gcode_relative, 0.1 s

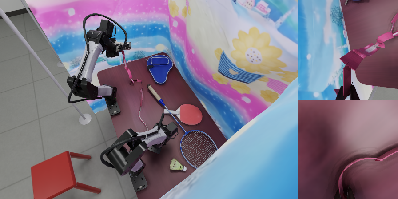R 142 -155 14, -14 11 -98, 67 75 -1, 7. L 128 393 284, 35 45 -82, -21 -82 -54, 6. Camera 17 -389 956, 20 49 -85, 92 -39 0

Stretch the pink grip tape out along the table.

T1 G91 G1 X2.0 Y-2.7 Z8.9 A0.1 B-0.8 C-1.1 S0.0
T2 G91 G1 X-1.4 Y3.8 Z4.9 A0.8 B0.2 C0.3 S3.9
